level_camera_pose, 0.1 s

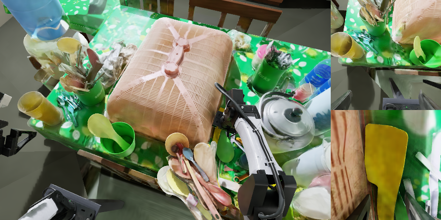R 251 744 305, 2 97 24, 93 6 -36, 47. L -406 454 174, 20 83 52, 94 -1 -34, 92. Camera 768, 0 89 46, 100 0 0
R563686326502597524593506464047 L399613294520583552594499466092

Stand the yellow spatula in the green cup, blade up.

R563688327500597523593508464047
